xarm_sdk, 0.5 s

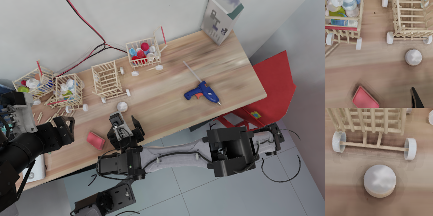R 245 143 78, 84 -1 -54, 1 -100 3, 68. L 261 285 273, 50 -20 -84, -12 -98 16, 87. Camera 104 45 760, 20 -8 -98, -36 -93 0
right.set_servo_cartesian([245.0, 142.5, 77.7, 176.8, -57.1, 3.5])
right.set_gripper_position(627)
left.set_servo_cartesian([261.2, 284.8, 273.2, 169.2, -30.7, -1.3])
left.set_gripper_position(803)

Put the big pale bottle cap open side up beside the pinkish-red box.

right.set_servo_cartesian([299.8, 141.5, 34.8, 177.9, -57.6, 1.5])
right.set_gripper_position(685)
left.set_servo_cartesian([261.2, 284.6, 273.2, 169.1, -30.7, -1.2])
left.set_gripper_position(796)
